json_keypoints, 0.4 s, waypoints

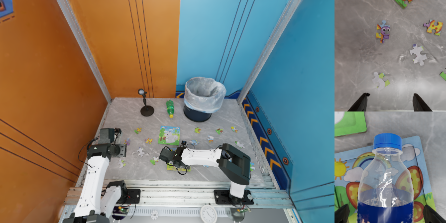R 197 -23 36, 40 -12 -91, -30 -96 0, 88. L 205 322 153, 42 0 -91, 0 -100 0, 55. Camera -122 48 897, 64 1 -77, 1 -100 -1
{"right": {"points": [149.2, -8.7, 144.7, 213.3, 28.3, 35.8, 181.3, -74.9, 35.6]}, "left": {"points": [154.8, 322.0, 261.6, 204.8, 284.4, 152.6, 205.1, 359.1, 152.6]}}

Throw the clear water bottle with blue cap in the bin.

{"right": {"points": [151.9, -9.3, 142.9, 213.2, 21.1, 33.7, 185.4, -68.7, 33.5]}, "left": {"points": [155.0, 321.5, 261.4, 204.9, 284.6, 152.2, 205.0, 358.6, 152.3]}}
